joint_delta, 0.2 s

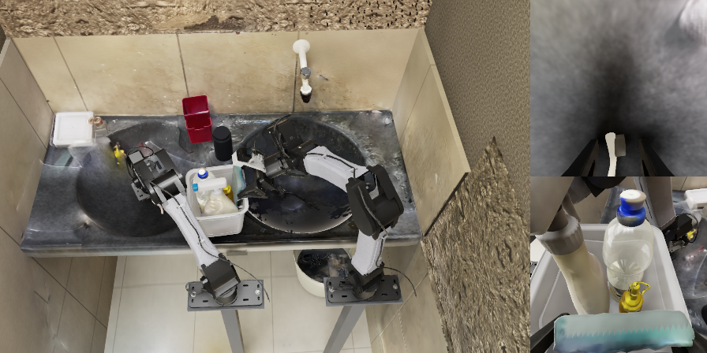R joints 33 96 68 -24 -50 -46, 265 141 175, -9 86 -51, 99 11 0, 86. L joints 33 152 94 -8 2 4, 446 473 -157, 35 18 -92, 46 -89 0, 38. Camera -437 95 1290, 54 -2 -84, -4 -100 0

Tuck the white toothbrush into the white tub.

R500500500500500500501 L499502501501501499494
